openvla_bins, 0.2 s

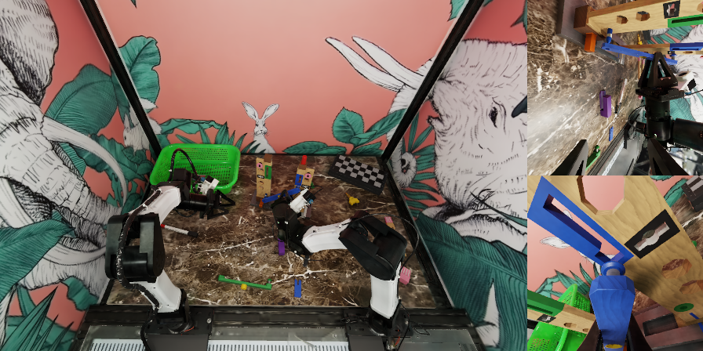R 86 71 899, 7 -64 76, 66 61 45, 20. L -126 114 840, 86 20 46, 49 -57 -66, 55. Camera 879, 1 -64 -77

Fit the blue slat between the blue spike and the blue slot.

128 128 128 128 128 128 0 128 128 128 128 128 128 152
